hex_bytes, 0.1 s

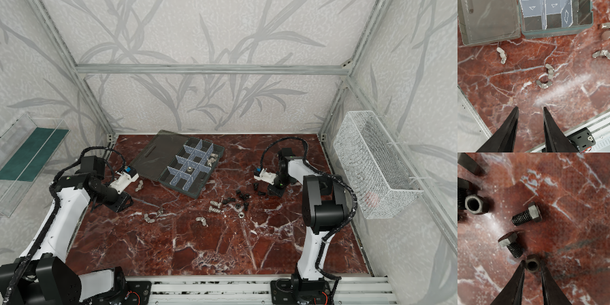R 186 873 498, -24 96 11, 49 2 87, 22. L -370 736 383, 18 93 32, 86 0 -50, 34. Camera 888, 0 77 64, 100 0 0

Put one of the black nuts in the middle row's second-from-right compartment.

8688086F77CB85882AFFF800800800800800800A25
